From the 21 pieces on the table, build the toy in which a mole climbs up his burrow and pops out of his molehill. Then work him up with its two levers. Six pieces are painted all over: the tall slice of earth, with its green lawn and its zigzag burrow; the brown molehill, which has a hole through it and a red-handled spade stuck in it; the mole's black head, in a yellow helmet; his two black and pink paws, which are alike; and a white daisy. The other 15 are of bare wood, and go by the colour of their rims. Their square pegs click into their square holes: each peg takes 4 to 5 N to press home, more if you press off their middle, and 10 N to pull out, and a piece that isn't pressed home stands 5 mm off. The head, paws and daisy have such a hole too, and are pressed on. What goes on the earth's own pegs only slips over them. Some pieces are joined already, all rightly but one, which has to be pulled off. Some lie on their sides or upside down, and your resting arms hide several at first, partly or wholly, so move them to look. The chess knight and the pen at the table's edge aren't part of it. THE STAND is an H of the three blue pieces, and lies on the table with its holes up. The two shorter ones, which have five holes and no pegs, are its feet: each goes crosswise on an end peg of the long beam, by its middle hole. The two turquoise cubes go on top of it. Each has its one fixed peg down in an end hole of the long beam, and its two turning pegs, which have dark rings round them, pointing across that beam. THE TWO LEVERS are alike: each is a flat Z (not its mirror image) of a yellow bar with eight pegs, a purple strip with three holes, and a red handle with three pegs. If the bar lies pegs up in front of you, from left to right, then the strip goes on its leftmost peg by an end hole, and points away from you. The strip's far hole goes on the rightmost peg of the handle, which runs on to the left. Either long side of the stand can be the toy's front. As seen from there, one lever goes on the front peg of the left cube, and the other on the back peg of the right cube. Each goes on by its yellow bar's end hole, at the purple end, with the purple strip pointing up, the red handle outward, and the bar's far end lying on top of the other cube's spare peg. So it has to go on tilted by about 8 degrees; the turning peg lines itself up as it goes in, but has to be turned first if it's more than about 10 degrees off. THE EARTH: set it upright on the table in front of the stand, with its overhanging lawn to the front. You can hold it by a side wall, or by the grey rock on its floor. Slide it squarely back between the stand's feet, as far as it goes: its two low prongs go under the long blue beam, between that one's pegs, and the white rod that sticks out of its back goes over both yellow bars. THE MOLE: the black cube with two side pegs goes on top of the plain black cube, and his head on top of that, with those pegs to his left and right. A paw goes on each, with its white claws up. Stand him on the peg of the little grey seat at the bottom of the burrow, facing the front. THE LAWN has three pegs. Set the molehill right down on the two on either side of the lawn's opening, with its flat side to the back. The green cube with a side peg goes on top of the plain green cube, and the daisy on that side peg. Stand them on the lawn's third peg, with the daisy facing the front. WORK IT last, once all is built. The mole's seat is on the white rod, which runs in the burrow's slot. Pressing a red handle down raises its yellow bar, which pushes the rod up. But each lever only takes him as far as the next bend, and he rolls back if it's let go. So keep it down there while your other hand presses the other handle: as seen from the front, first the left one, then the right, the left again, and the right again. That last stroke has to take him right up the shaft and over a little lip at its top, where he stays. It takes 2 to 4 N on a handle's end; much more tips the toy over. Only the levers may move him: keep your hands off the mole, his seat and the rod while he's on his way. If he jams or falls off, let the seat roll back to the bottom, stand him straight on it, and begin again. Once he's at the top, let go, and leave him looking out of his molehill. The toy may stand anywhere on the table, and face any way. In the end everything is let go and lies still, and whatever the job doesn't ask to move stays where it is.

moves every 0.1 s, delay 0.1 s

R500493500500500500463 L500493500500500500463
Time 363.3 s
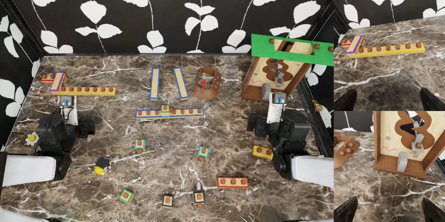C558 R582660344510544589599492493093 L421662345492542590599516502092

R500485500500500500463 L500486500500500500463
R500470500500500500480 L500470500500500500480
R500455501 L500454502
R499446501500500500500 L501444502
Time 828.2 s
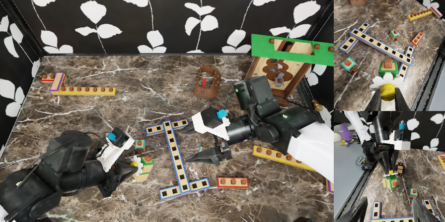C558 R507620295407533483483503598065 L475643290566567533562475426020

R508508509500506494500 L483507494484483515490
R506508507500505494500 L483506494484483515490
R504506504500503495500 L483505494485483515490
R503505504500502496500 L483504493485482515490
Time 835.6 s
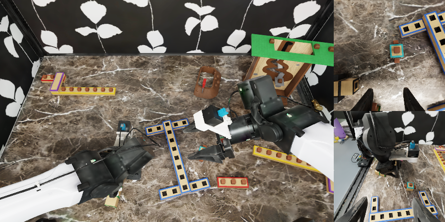C558 R509622297408538488489503599065 L469658303501583555600503494044

L513498524516496497500
L511499521513497497500
L509501518510498497500
L508502515508499497500
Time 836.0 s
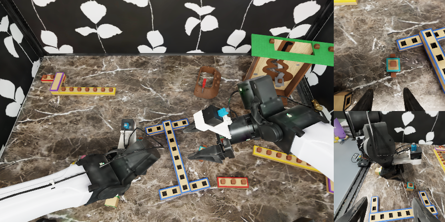C558 R509622297408538488489503599065 L472659308500576565600502497044

L507501513507499498500
L506501512506499499500
L505503511505500499500
L503503510504500500500
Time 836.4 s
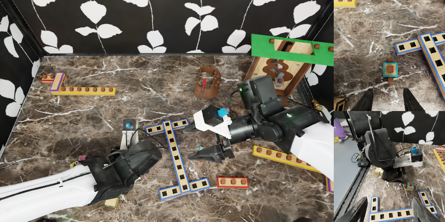C558 R509622297408538488489503599065 L474661311501573568600500498044

L502502508503500500500
L502499507
L501498507
L501498506
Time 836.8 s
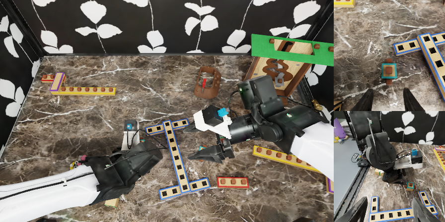C558 R509622297408538488489503599065 L474662311502573569600500498044

L501498506
L501498506
L500498506
L500498506
L500498506
L500498506
L500498506
L500499505
L500499504
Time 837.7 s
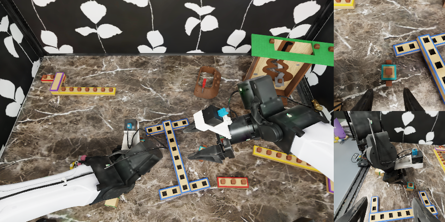C558 R509622297408538488489503599065 L474662312502572569600500498044

L501499502
hold
hold
hold
L501505504500500500512
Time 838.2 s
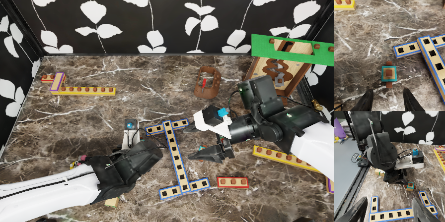C558 R509622297408538488489503599065 L474662312501571570600500498044

L501511507500500500512
L500518511500500500507
L500521511
L502517509
